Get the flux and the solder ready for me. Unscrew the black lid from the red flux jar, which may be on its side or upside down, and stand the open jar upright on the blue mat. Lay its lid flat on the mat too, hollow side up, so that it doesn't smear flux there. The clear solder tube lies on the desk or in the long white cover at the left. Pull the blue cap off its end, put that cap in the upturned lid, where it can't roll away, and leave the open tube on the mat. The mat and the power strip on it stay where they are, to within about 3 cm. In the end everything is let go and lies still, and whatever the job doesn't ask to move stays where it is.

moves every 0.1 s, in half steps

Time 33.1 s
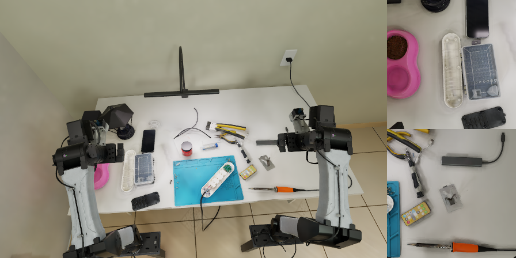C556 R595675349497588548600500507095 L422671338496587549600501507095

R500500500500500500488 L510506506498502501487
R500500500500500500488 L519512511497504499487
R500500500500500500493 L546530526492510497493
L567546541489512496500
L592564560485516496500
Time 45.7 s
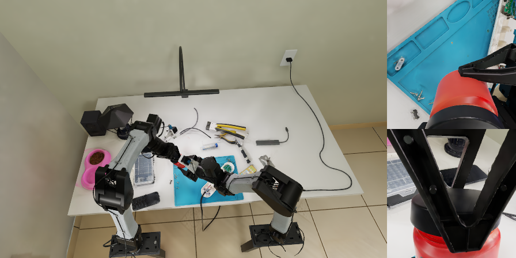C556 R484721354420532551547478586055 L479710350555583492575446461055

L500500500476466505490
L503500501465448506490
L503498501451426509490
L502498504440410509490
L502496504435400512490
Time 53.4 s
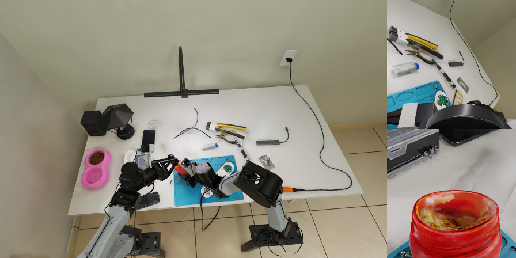C556 R484742353425544550555499583056 L480688338576517563552426457055

R529538481489500483500
R527538482489500483500
R527538482489500483500
R523534484490500485500
R519532488492500488500
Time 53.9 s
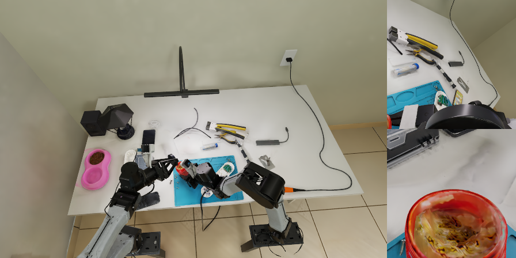C556 R486744351427549548555500583056 L480688338576517563552426457055

R513526491493500490500
R506518495495498494500
R502512499
R501512497
R501510497
R501508497
R502508499
R500508500
R499508498
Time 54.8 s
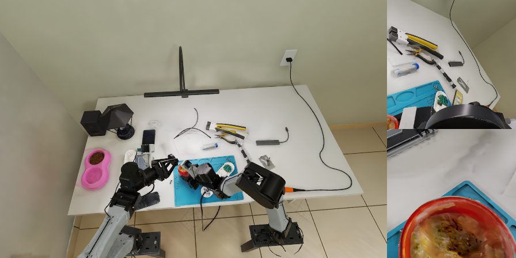C556 R487745351428551548555500583056 L480688338576517563552426457055

R498508496
R498508496
R501508497
R499506498
R499508498
R499506498499498498525
R501506497499500498525
R497504495500498500515
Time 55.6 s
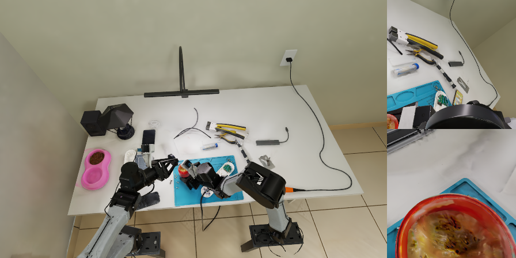C556 R488745351429552548555499583079 L480688338576517563552426457055

R496504497
R497504499
R497504499
R503500496
R505494493
R515478486
R526462480
R538440473
R540418473501502506500
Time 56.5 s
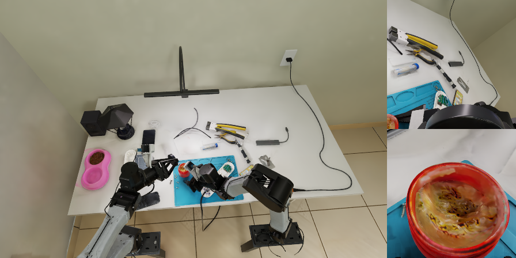C556 R493745348432557546555500583080 L480688338576517563552426457055

R522388482481510525500
R504360494462518545500
R489346501433530564500
R483340506413538572500
R477334507398542574500
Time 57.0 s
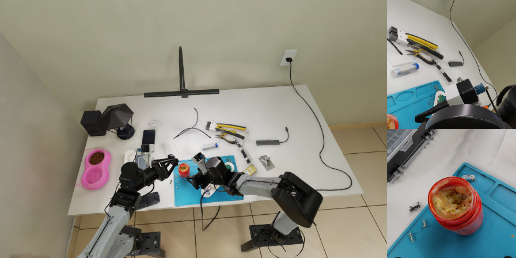C556 R498730342428560534564538567080 L480688338576517563552426457055

R476332501391542574500
R479334494386540567500
R482334491382538563500
R486332489379536557500
R488330488378536556500
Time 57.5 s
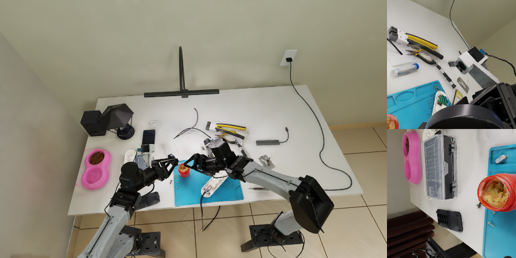C556 R495711339419556516557582507080 L480688338576517563552426457055

R489340487388532548500
R492348488398526541500
R491368491424518535500
R493386495448514530500
R493414499474508524500
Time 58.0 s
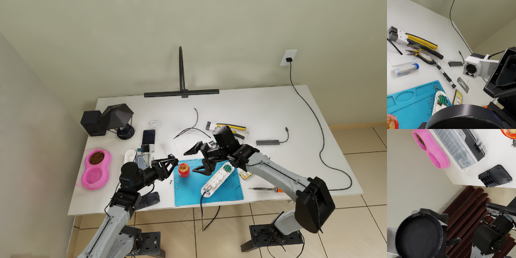C556 R494694335412548498540571443080 L480688338576517563552426457055

R495428504493506521500
R495428512506504522500
R493428517513502522500
R493428517517502521500
R493428517520502522500
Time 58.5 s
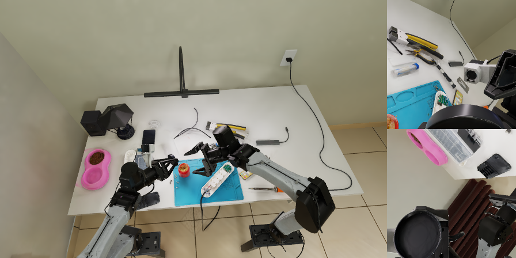C556 R494693333412548496539566436080 L480688338576517563552426457055

R493432517519502520500
R493440512518500518500
R492456511516500514500
R493476508511500508500
R495492504504500505500
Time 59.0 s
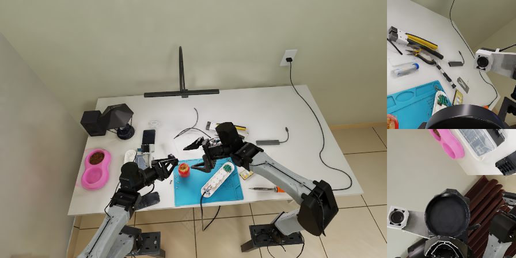C556 R493685335408540500532574441080 L480688338576517563552426457055

R497500504
hold
R500506500
R500506500
R500508500
R500508500
R500508500
R500508500
R500506500
R500506500
R490510498
R479514499
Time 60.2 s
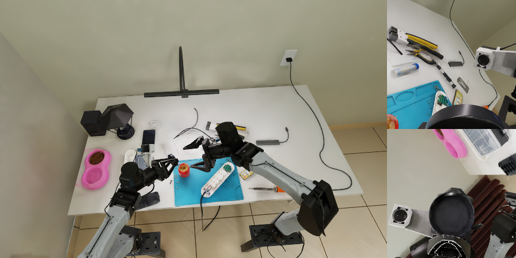C556 R492684336408539500531575441080 L480688338576517563552426457055

R456524497498502496500
R438530497498504496500
R433528500499506498500
R439518508502508499500
R452506515505508502500
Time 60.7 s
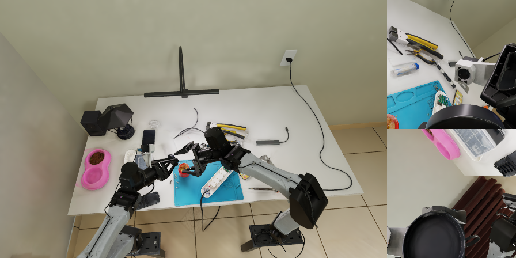C556 R484691333409542498534571439080 L480688338576517563552426457055

R457498517506508504500
R467496514506506504500
R474496511505506502500
R482494509505504502500
R486492507505504502500
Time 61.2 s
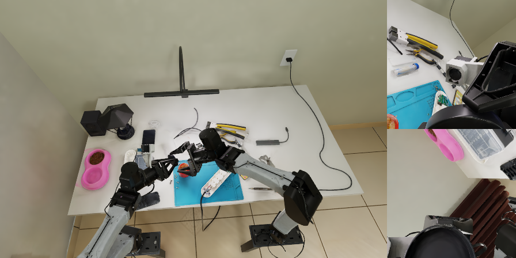C556 R479692334409541499533572439080 L480688338576517563552426457055

R487494506505504502500
R489496505
R489496505
R491498504
R493498504
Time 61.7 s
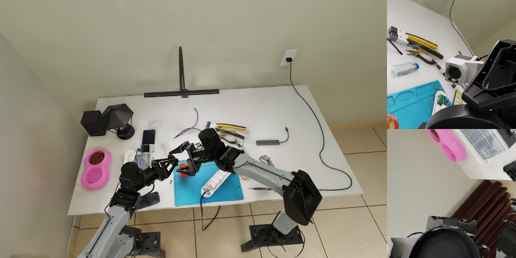C556 R478691335408540500532573439080 L480688338576517563552426457055

R495498504
R497496504
hold
hold
hold
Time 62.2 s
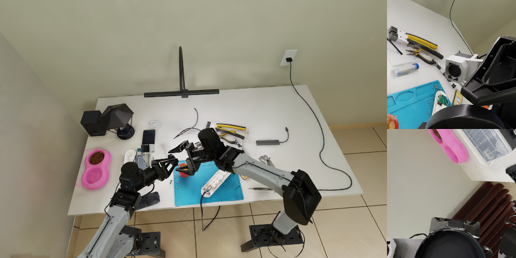C556 R477691336408540502531574440080 L480688338576517563552426457055

hold
R499502498499500498493
R499502498499500498493
R502502499499500498486
R502504499499500498486
R502504499499500498486
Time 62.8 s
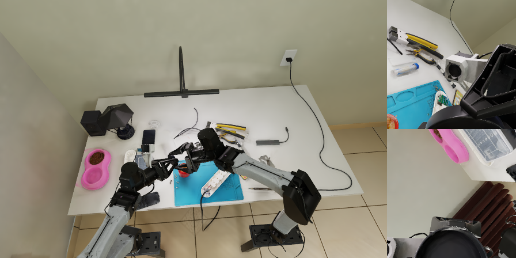C556 R477691335408540502531574440063 L480688338576517563552426457055

R502504499499500498486
R504504498499500498486
R504506498499498498486
R504506498499498498493
R504506498499500498493
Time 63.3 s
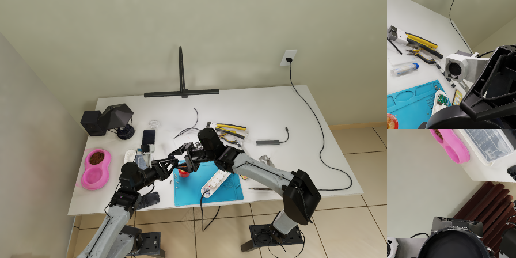C556 R477690336408540502531574440056 L480688338576517563552426457055

R502506499499500498493
R502506499
R504506498
R502506499
R502506499
R502506499
R502506499
R502506499
R502506499
R502506499
R502506499
R501506497
R501506497
R502504499 L501500502500500500528
R502504499 L501500502500500500528
R502504499 L500500500500500500524
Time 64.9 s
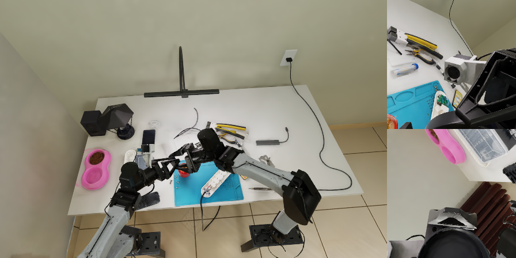C556 R478692335409542501533573439056 L480687338576517563552426457081

R498496501
R495488504
R495488504
R495488504 L489500492
R495488504 L479498484
R500500500504502498490 L457492472499498503500
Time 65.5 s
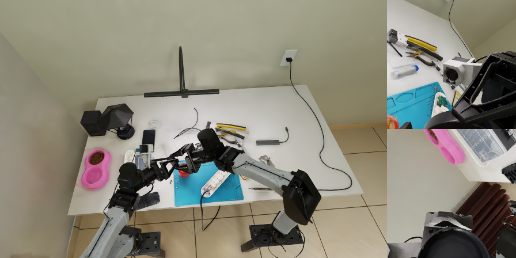C556 R477692335409542501532573440056 L478686337575516564552427457081

R506512495502506490490 L439492463496498506500
R519542484505512469490 L435490490489488519500
R532570469507518450490 L439486517484484526500
R548598456516520428490 L465496519484490521500
R562610454526522412490 L482526509483494515500
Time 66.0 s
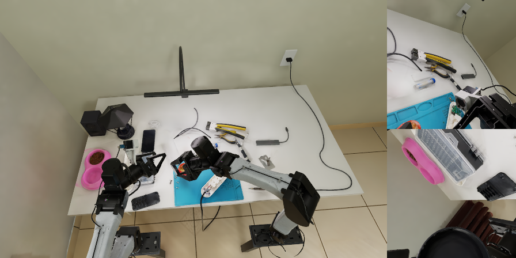C556 R479701331418557507542568440056 L467676339567519572562433459081

R570610461539518403490 L492546497482498509500
R571604472547516397490 L495536494487498504500
R563594487558510396490 L497526495490500503500
R562590494563504393490 L496522497492498502500
R560578500570496394490 L496518497494498501500
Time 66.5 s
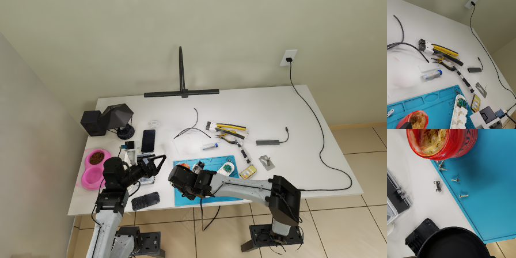C556 R485723320462588529575548455056 L466681339566526571565433464081

R556560506576490396490 L497514499
R550544511581484402490 L499510498
R546532513584478408490 L499508498
R545526518572480424490
R537520522560482441490
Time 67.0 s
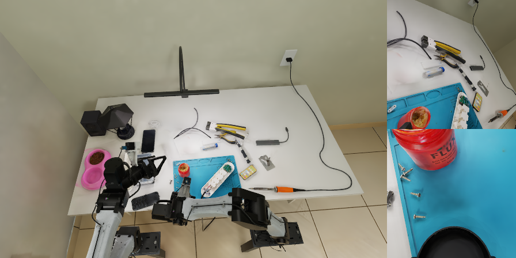C556 R489739317501577564597513482056 L466683338565528570565432466081

R529518523541490462490
R523520524528496475490
R522522518519498484490
R520522514514500487490
R519516511512500488490
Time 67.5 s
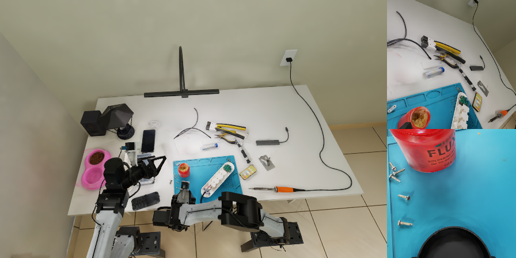C556 R491745320506567574599504488056 L466683338565528570565432466081

R516512510510500488490
R518508509510500488490
R521506510509500487490
R521506507507500488490
R521506507507502488490
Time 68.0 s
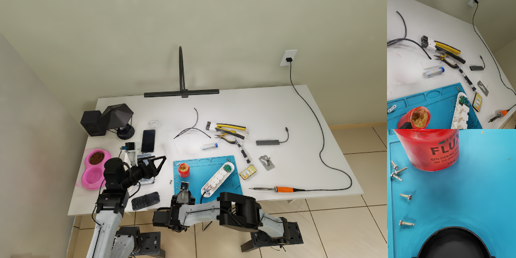C556 R490746320505566575599505489056 L466683338565528570565432466081

R521506506507502488490
R521506506507502488490
R521506507505502488490
R521506506505502488490
R521506506502502490490
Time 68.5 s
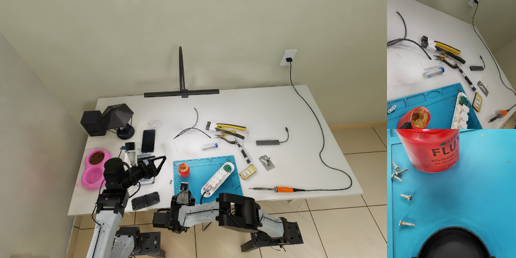C556 R490746320506564577599504489056 L466683338565528571565432466081

R520504504500502491490
R517504503498502492490
R514504502499502494490
R510504502
R510504502
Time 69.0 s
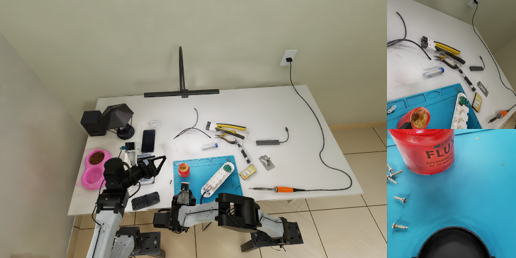C556 R492746320508563578599502489056 L466682338565527571565432466081

R507504501
R507504501
R507504501
R507502501
R507502501
R507502501
R507502501
R506502499
R506502499
R506502499
R506502499
R504502500
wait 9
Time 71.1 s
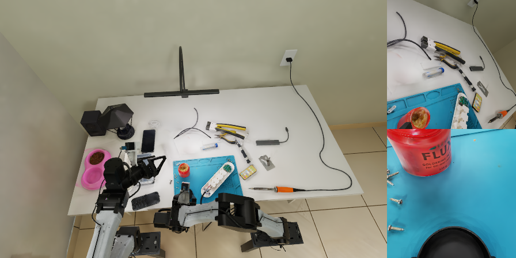C556 R492746321509562578599501488056 L466682338565527571565432466081

R499502498497500499525
R499502498497500499525
R495504498497500504518
R480506501499500512500
R479508502499500512500
R479508502498500514500
R478496495498500514500
R478486491500500513500
R484466490495498507500
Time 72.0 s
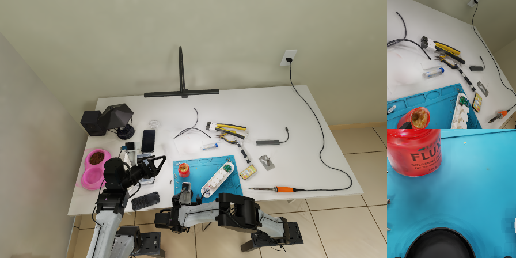C556 R495745320512562577599495488080 L466682338565527571565432466081

R488448488489494501500
R513450518470478475500
R535452548455462453500
R550458574443444448500
R552468584437430449500
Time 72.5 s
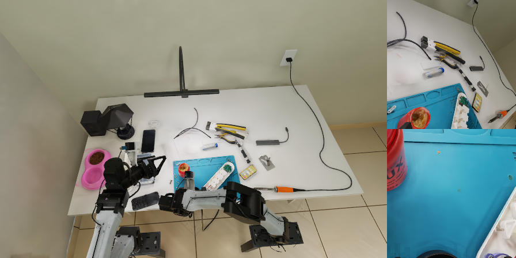C556 R505742327525571565596471496080 L466682338565527571565432466081

R500500500500500500500
R500500500500500500500
R485502487515506508500
R475498486510496506500
R475500486504496507500
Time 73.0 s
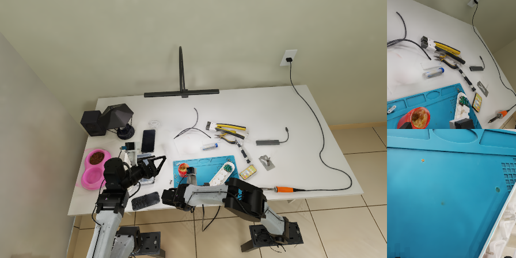C556 R509741331530572563594466495080 L466682338565527571565432466081

R474502484504496507500
R474500484504494507500
R474500484504494507500
R475502486503494505500
R478500486501496506500
